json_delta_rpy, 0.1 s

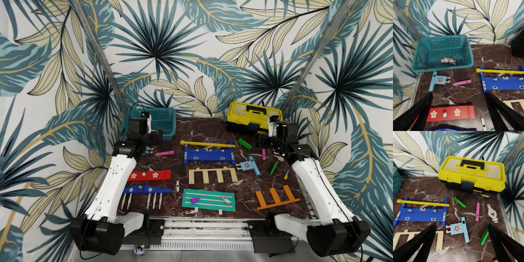R 351 -283 279, 76 0 -65, 1 -100 2, 93. L 356 280 286, 77 1 -64, 0 -100 -1, 93. Camera -114 68 893, 63 -1 -78, 0 -100 2

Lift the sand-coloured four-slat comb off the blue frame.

{"right": {"position": {"x": -0.1, "y": -0.3, "z": 0.1}, "rotation": {"roll": -0.2, "pitch": 0.0, "yaw": 0.0}}, "left": {"position": {"x": -0.5, "y": -0.1, "z": -0.2}, "rotation": {"roll": 0.1, "pitch": -0.2, "yaw": -0.2}}}
